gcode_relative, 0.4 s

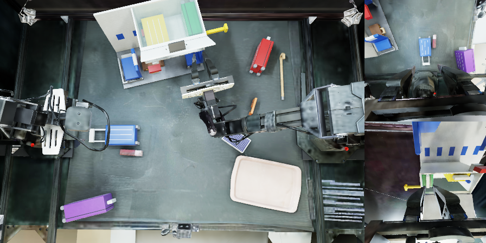R 196 -36 180, 97 24 2, -24 97 0, 18. L -17 278 205, 1 -30 -95, -100 -1 0, 62. Camera -112 0 867, 17 1 -99, 1 -100 -1

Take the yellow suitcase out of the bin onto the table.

T1 G91 G1 X-11.3 Y8.6 Z-3.0 A20.8 B6.8 C1.0 S23.8
